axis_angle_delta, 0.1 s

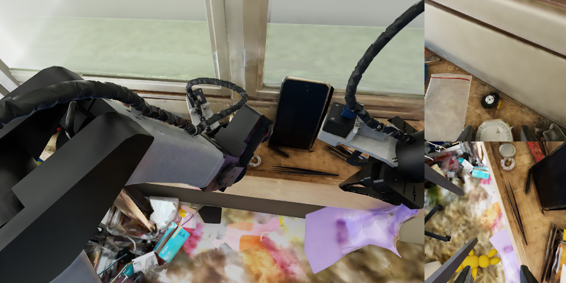R 253 -122 135, 11 45 -89, 96 -28 -3, 43. L 365 141 10, 66 43 -62, 53 -84 -2, 42. Camera 64 22 536, 47 16 -87, 17 -98 -9

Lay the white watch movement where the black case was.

right gripper: 4.4
left position: -0.4 0.2 -0.5; rotation: -0.39 0.66 -0.64 0.7; gripper: 3.7
